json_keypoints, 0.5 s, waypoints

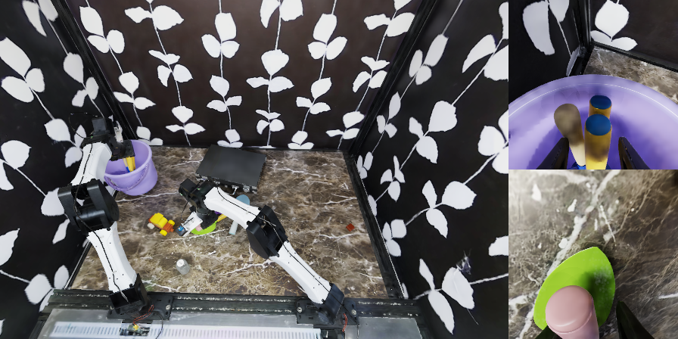R 303 147 23, 6 18 -98, 69 71 17, 43. L 545 497 169, 59 20 -78, 33 -94 1, 48. Camera -124 -55 875, 64 0 -77, 2 -100 2
{"right": {"points": [295.8, 125.6, 140.5, 281.0, 124.6, 17.3, 324.4, 169.3, 28.0]}, "left": {"points": [474.1, 473.2, 263.4, 555.7, 465.4, 169.5, 533.4, 529.2, 169.1]}}

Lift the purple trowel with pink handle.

{"right": {"points": [296.4, 123.7, 134.1, 297.9, 134.2, 14.1, 311.8, 148.2, 17.2]}, "left": {"points": [403.7, 443.6, 321.7, 496.8, 423.0, 241.2, 481.1, 489.3, 235.1]}}
